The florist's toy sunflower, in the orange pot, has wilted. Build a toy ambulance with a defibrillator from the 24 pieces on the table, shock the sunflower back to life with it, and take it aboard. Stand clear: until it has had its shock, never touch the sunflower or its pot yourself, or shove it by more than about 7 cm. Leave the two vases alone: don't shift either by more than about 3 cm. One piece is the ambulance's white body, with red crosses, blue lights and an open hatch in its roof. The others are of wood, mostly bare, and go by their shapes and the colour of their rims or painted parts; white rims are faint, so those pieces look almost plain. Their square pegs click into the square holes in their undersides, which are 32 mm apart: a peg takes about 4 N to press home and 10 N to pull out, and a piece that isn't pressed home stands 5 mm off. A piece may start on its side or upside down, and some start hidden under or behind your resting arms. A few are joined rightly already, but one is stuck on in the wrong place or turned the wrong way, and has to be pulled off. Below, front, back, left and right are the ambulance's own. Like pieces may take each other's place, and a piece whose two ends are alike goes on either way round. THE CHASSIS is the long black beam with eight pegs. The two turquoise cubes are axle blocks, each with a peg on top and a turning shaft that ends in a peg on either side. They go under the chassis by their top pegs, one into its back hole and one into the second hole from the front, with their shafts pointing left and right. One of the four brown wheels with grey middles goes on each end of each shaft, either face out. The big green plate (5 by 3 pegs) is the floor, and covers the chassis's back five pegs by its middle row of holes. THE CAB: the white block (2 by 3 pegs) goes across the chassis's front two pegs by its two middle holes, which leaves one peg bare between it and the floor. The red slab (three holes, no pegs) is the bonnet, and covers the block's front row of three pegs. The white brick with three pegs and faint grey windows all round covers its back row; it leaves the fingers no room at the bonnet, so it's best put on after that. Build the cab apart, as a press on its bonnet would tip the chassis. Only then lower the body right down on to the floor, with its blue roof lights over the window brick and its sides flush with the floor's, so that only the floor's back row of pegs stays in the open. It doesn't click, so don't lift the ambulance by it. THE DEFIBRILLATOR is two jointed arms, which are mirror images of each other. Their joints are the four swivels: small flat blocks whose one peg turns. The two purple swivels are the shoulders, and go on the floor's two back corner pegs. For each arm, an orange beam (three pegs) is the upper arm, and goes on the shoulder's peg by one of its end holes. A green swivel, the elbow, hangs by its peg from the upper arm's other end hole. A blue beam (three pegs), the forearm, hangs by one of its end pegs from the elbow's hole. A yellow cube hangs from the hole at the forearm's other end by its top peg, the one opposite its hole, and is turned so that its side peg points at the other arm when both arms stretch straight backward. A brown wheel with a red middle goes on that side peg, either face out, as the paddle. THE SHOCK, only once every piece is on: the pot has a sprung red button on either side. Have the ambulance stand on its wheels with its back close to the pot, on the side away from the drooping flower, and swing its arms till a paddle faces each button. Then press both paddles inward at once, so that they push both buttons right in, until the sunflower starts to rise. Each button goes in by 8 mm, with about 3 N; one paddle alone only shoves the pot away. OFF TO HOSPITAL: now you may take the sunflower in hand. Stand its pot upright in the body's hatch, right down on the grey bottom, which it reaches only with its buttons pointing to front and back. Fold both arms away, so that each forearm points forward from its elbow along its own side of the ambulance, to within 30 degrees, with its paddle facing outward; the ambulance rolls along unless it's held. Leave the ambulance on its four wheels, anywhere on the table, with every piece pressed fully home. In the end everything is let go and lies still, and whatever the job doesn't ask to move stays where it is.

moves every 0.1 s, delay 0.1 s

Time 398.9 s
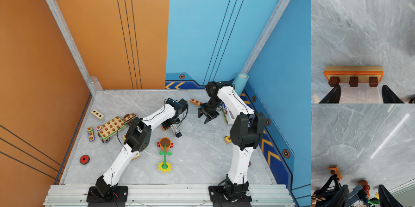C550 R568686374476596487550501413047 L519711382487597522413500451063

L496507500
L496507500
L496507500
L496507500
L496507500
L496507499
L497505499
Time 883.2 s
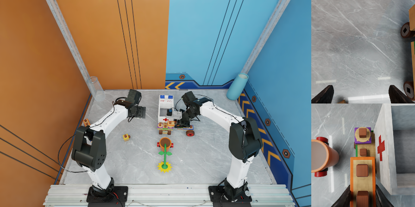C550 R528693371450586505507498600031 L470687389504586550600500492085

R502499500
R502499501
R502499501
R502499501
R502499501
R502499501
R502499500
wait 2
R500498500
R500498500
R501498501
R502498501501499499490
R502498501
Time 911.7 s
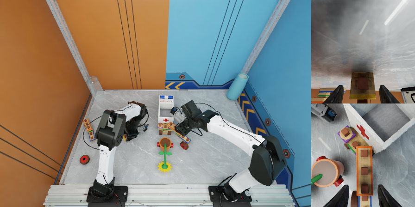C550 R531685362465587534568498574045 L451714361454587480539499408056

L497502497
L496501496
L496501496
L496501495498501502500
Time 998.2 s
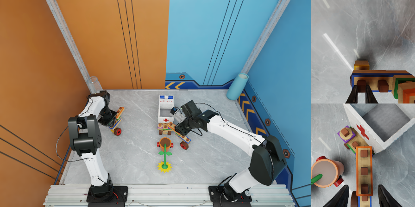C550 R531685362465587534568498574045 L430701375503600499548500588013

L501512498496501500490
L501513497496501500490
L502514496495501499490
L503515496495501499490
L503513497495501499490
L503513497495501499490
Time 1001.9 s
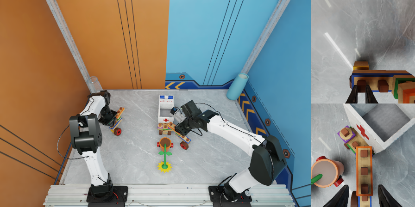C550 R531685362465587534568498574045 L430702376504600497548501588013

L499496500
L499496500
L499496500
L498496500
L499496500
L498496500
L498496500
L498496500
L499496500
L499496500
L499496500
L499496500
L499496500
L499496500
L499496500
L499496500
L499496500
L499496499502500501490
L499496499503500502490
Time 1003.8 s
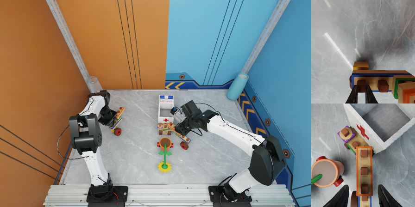C550 R531685362465587534568498574045 L430701376504600497548501587013

L499496499
L500497498
L500499497
L500500497
L500500497
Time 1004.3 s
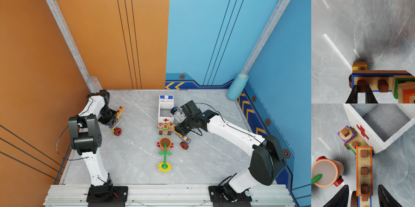C550 R531685362465587534568498574045 L430701377504600499548499587013

L500500497
L500500497
L500500497
L500500497
L500500497
L500500498
hold
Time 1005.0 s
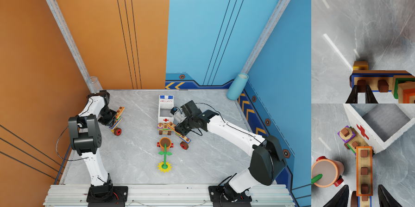C550 R531685362465587534568498574045 L430701376504600499548499587013

hold
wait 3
L499500499
hold
hold
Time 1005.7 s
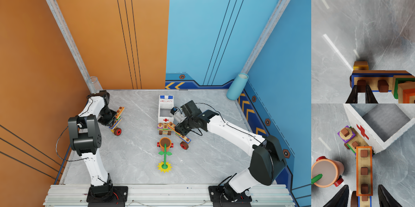C550 R531685362465587534568498574045 L430701376503600499548499587013

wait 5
L500502499498500500490
L500505499
L501507498497500499490
L501510498496500499490
L501512497496500499490
L502513496495500499490
L503514495495500498490
L504514495494500498490
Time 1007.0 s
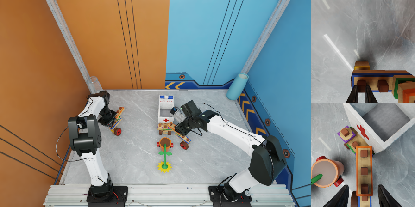C550 R531685362465587534568498574045 L430701375503600499548500587013

L503514496495500498490
L503513497495500498490
L502510499496500499490
L501506501497500499490
L500506501
L500507501
L501507501
L501507501
L501507501
L501506501
L501507501
L501506502
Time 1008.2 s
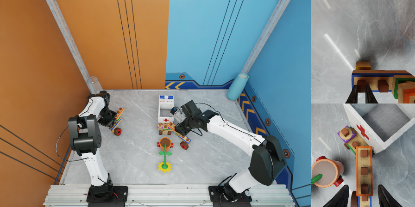C550 R531685362465587534568498574045 L430702375503600497548501587013

L501505502
L501505502
L501505502
L500505502
L501505502
L501504501
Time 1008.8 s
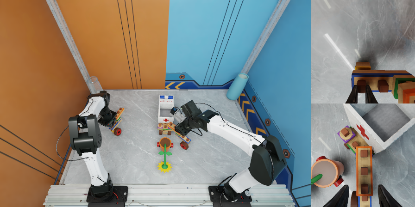C550 R531685362465587534568498574045 L430702375503600497548501587013

L501504500
L501504500
L501504500
L501504500
L501504500
L501504499
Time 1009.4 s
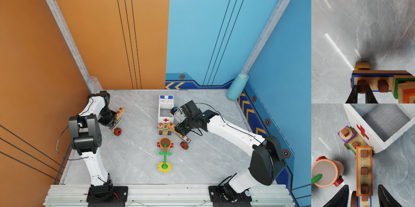C550 R531685362465587534568498574045 L430702375503600497548502587013

L501504499
L501504499
L501504499
L501499500501500500490
L500493500502500500490
L501493500
L502493500
L502493500
L501493500
L501493500
L501493500
L501493500
L501493500
L501493500
L501494500
L501495501
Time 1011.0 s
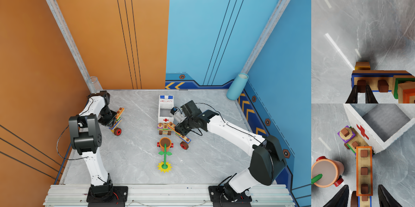C550 R531685362465587534568498574045 L430701375503600497548501587013

L501497501
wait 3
L501500502
L501500502
L501500502
L500500502
L500500502
L500500502
L500500502
L500500502
L500500502
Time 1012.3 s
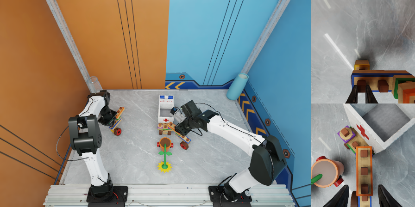C550 R531685362465587534568498574045 L430700375503600498548501588013

L500500502
L500500502
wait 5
L500503500
L500506499499500500490
L500509499498500500490
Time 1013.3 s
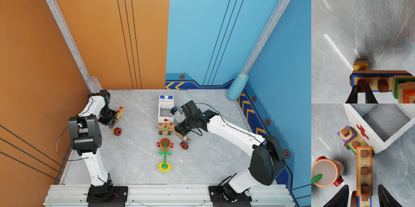C550 R531685362465587534568498574045 L430700376503600499548500588013

L500511497496500500490
L501513496495500499490
L502515494495500499490
L502515493495500499490
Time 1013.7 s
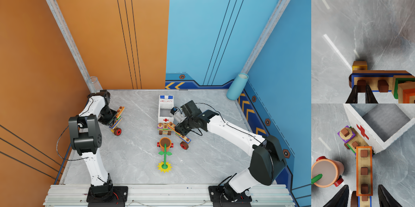C550 R531685362465587534568498574045 L430701376503600498548500588013

L503514493495500499490
L503514492494500499490
L502514492494500499490
L500511494495500500490
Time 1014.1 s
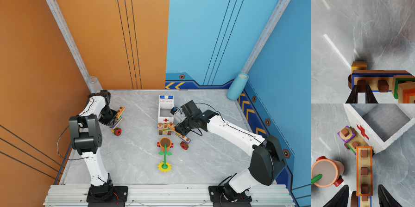C550 R531685362465587534568498574045 L431701377503600498549500587013

L498507496497500500490
L498506496497500500490
L499507496497500500490
L499507496497500500490
L499507496497500500490
L499507496497500500490
L499507496497500500490
L499507496497500500490
L499506496497500500490
L499505496
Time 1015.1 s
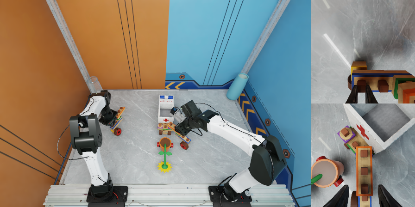C550 R531685362465587534568498574045 L431702377503600498549500587013

L499505496
L499505496
L500505496
L500505496
L500505496
L499505496
L499505496
L500505496
L500505496
L500505496
L500505496
L500505496
L500505496
L500500497499500500490
L500496498501500500490
L500493499502500500490
L499489500503500500490
L498492498
L498494497502500499490
L497495496
L498494496
L498494496
L499494496
L500494496
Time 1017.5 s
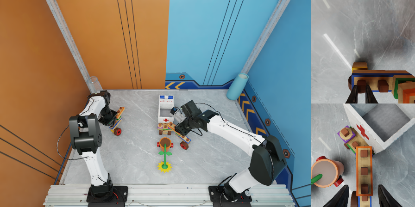C550 R531685362465587534568498574045 L430702376503600498548500588013

L499494497
L499494496
L499494496
L499494496
L500494496
L499494497
L500494497
L500494498
L500494498
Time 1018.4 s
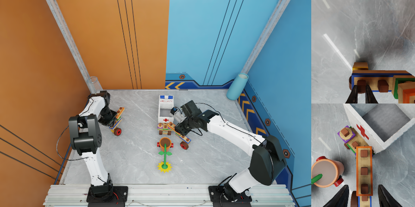C550 R531685362465587534568498574045 L430702376503600498548500588013

L500494498
L500494498501500501490
L500494498
L500494499
L501494500
L501494500
L501494500
L501494500
L501494500
L501494500
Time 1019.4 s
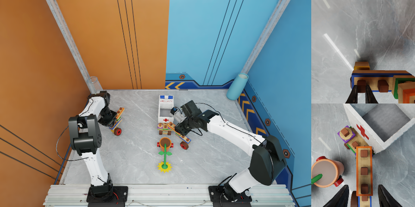C550 R531685362465587534568498574045 L430702375503600498548500588013

L500494502
L500496502
L500497502
L500498503
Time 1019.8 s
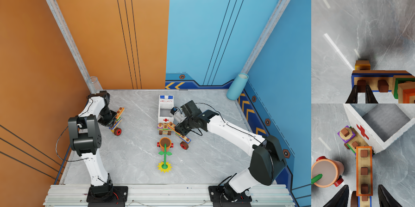C550 R531685362465587534568498574045 L430701375503600498548500588013

L500498503
L500498503
L500498503
L500498503
L499498503
L499498503
L499498503
L500498503
L499498503
L499498502
L499498502
L500498502
L500499502
L500499502
L500499502
L499500503
L498500504
L499500504
L499500505
L499500505
L499500504
L500500505
L500500505
L499500504
L499500504
L499500504
L499500505
L499500505
L499500504
L500500504
L500500505
L500500504
L499500504
L499500504
L499500504
L499500504
L499500504
L499500504
L500500504
L500500504
L500500504
L499501503
L499501503
L499501503
L500501502
L499501503
L499502502
L499502502
L500502502
L500502502
L500502502
L499502502
L499502502
L499502502
L500502502
L500502502
L500502501
L499503501
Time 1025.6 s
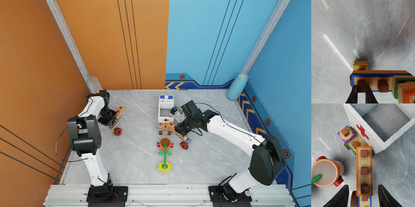C550 R531685362465587534568498574045 L430700376503600500548499588013

L499503501
L500503501
L500503501
L500503501
L499503500
L499503501
L500503500
L500503500
L500503500
L500503500
L500503500
L499503500
L499503500
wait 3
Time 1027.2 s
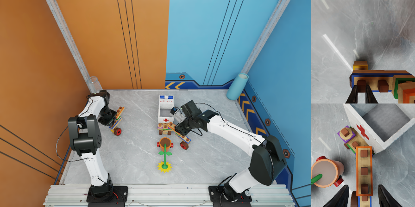C550 R531685362465587534568498574045 L430701376503600499548499588013

L500501499499500500490
hold
hold
hold
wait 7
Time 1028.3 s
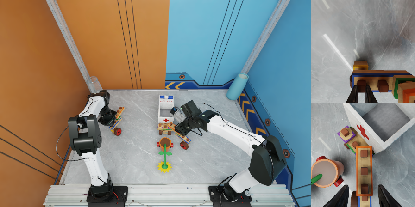C550 R531685362465587534568498574045 L430701376503600499548499588013

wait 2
L500502500499500500490
L500505499
L500507499498499500490
L500508499497499500490
L500508498
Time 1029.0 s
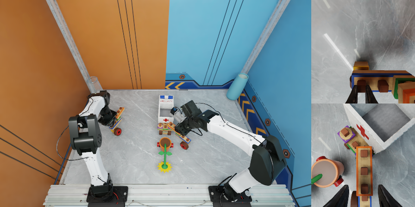C550 R531685362465587534568498574045 L430702376503600497548501588013

L501508497498500499490
L502505497498500499490
L503505496
L503505496
L503505496
L501502498
L499499500500499500490
hold
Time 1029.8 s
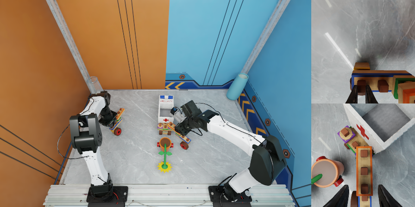C550 R531685362465587534568498574045 L430703376504600495548502588013

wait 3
L504507495498500499490
L507514489496500498490
L509518484494500496490
L511522480491500495490
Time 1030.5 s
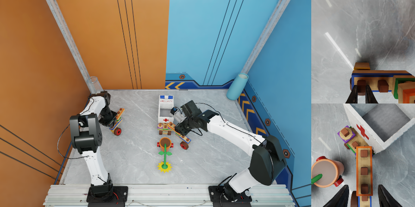C550 R531685362465587534568498574045 L430704375504600495548502588013

L511519481491500496490
L510517481491500496490
L509517481491501497490
L506513486494501498490
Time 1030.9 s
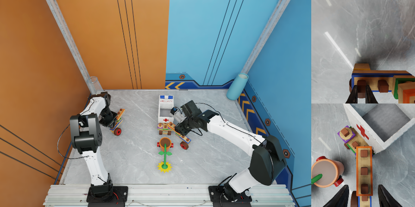C550 R531685362465587534568498574045 L430704375504600495547502588013

L503508491497500499490
L501504495499500500490
L499500499501500501490
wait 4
L500493501502500500490
L500486503503500500490
L500477505504500499490
L501468507505500499490
L501464508506500499490
L503465506506500499490
L503474501503500498490
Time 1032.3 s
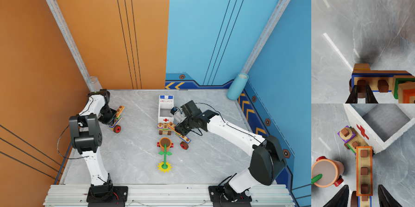C550 R531685362465587534568498574045 L430698378504600499547499588013

L503482499
L502487499
L503489499
L503489501
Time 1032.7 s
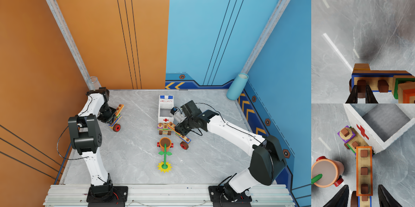C550 R531685362465587534568498574045 L430696377504600499547499588013

L503489501502500498490
L503489502503500498490
L503489502503500498490
L503489502503500498490
L503489502503500498490
L503489502503500498490
L503489502503500499490
L502490502
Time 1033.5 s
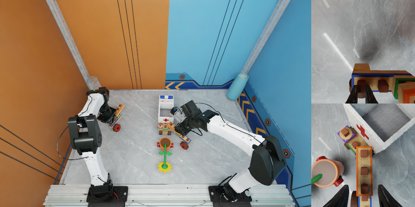C550 R531685362465587534568498574045 L430696377504600499547499588013

L501494501
L500498500
hold
hold
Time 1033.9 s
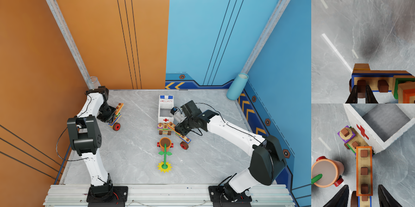C550 R531685362465587534568498574045 L430694378504600501547497588013

L501496497497502502490
L500493495494504505490
L500497489488508513490
L499506482482512520490
L496517474475514525490
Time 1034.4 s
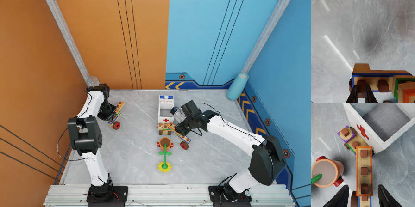C550 R531685362465587534568498574045 L432689377497600498552503585013

L492522470471514528490
L487526474474512526490
L485528478478510524490
L485526484485506518490
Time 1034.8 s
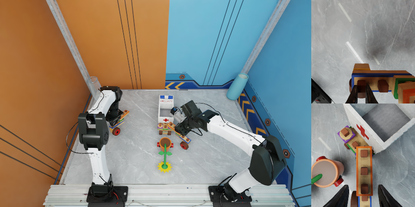C550 R531685362465587534568498574045 L434695371475595480559531574013

L486526486488503513490
L488521488491502509490
L490517492493501507490
L492515493493501506490
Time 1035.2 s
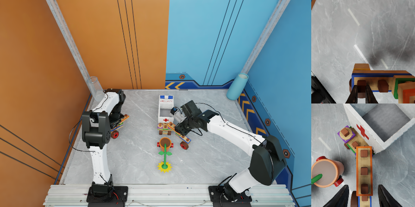C550 R531685362465587534568498574045 L432698369469592476558538572013

L492513493493501506490
L492513493493501506490
L492513493493501505490
L493513493493501505490
L493513492493501505490
L493513492493501505490
L493513492493501505490
L493513492492501505490
L493513492492501505490
L494512492493501505490
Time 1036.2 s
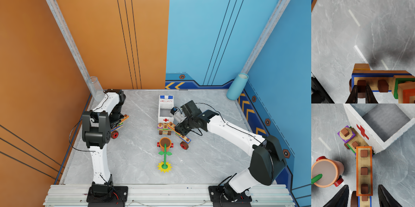C550 R531685362465587534568498574045 L431699370468592476558539572013

L494509492494501504490
L495508493495501504490
L495507493495501504490
L495507494495501504490
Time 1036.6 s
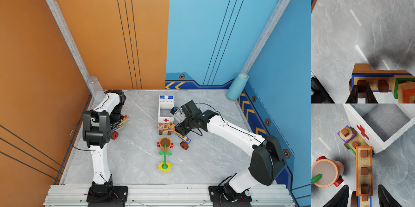C550 R531685362465587534568498574045 L431700369467591475558541571013

L495507494495501503490
L496507494495501503490
L496507494495501503490
L496507494495501503490
L496507494495501503490
L496507494495501503490
L496506494495501503490
L497505495496501502490
L498502496
L499500497
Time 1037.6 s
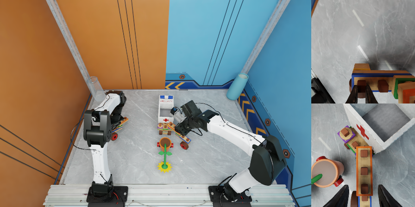C550 R531685362465587534568498574045 L430702368465590472557544569013

L499499497
L499499497
L499499497
L499503498
L499506498
L499508498
L500509499
L500509501
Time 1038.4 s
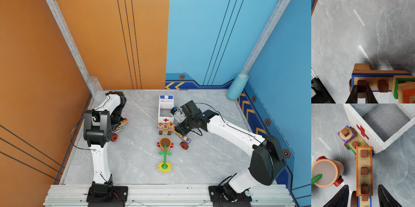C550 R531685362465587534568498574045 L430703367465589471557545569013

L500509501
L500506501
L500504501
L500504501500500501517
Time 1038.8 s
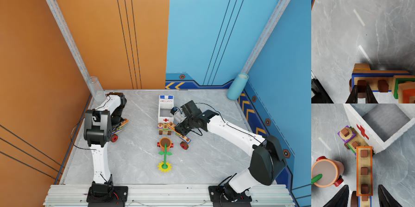C550 R531685362465587534568498574045 L430704367465589471557545569013

L500504501500500501517
L500504501500500501515
L500504500
L500504500
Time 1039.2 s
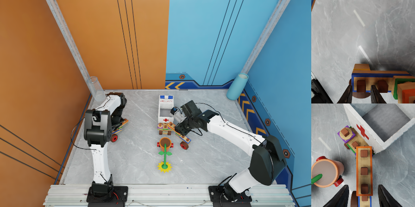C550 R531685362465587534568498574045 L430704367464589471557545569029

L500503500
L503495502
L505488504
L510474508
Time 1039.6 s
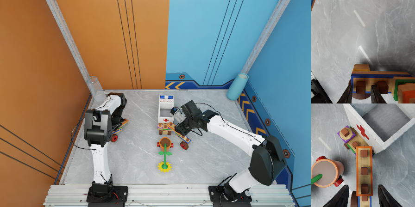C550 R531685362465587534568498574045 L430705367464589471557546569029

L513462511501500500500
L513457510503506495500
L510458506503513491500
L508471504498523485526
